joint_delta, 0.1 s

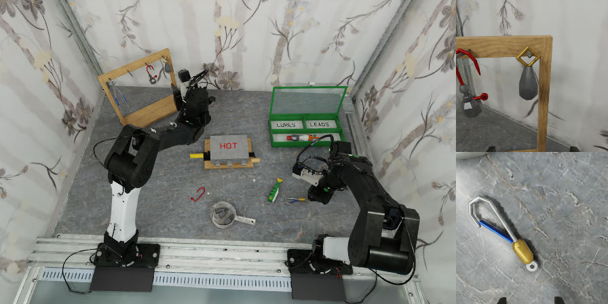R joints -7 76 44 -55 -11 -63, 210 -301 62, 7 18 -98, 83 -56 -4, 31. L joints -29 121 80 39 -59 -3, 546 179 228, 86 51 -1, 51 -86 0, 48. Camera -149 -6 903, 53 0 -85, 3 -100 1

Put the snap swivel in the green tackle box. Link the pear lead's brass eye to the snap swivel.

R488506507493465423501 L515556566509466522501
